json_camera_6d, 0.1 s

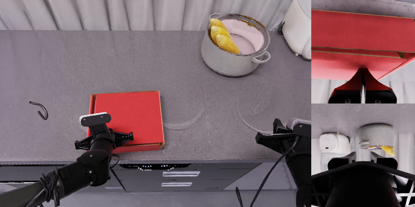R 336 57 565, 17 -55 81, -98 -17 9, 27. L -154 90 685, -11 -23 97, -99 15 -8, 0. Camera 711, 0 -52 -85
{"right": {"position": [0.336, 0.057, 0.565], "rotation": [-0.086, 0.815, 0.573, -0.981, -0.170, 0.094], "gripper": 0.027}, "left": {"position": [-0.154, 0.090, 0.685], "rotation": [0.125, 0.961, 0.245, -0.986, 0.149, -0.081], "gripper": 0.000}}

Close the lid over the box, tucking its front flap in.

{"right": {"position": [0.336, 0.057, 0.565], "rotation": [-0.087, 0.816, 0.572, -0.981, -0.170, 0.093], "gripper": 0.027}, "left": {"position": [-0.159, 0.093, 0.690], "rotation": [0.128, 0.964, 0.234, -0.985, 0.152, -0.086], "gripper": 0.000}}
